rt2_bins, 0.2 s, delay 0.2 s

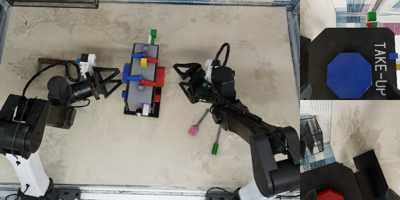R 406 -110 99, 59 67 -45, -34 -30 -89, 89. L 382 101 129, 40 -92 0, 0 0 100, 90. Camera 33 -11 1002, 30 0 -95, 3 -100 1

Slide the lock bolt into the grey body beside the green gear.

0 118 119 124 105 146 128 121 128 128 128 128 128 128 9
